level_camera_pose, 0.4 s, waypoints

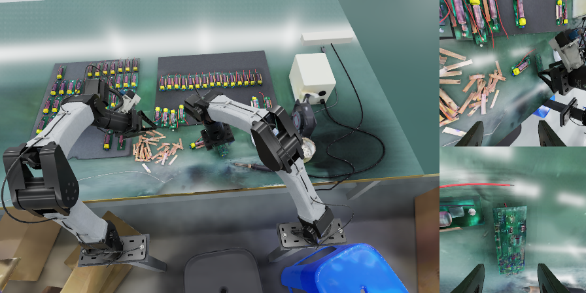R -4 830 466, 17 98 4, 94 -18 29, 55. L -246 720 466, 65 73 22, 76 -64 -9, 57. Camera 870, -1 87 48, 100 1 0
R499708366517598504594482529055 L438680366565573522576436491057

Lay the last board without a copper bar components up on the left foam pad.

R500714365513599500594488530055
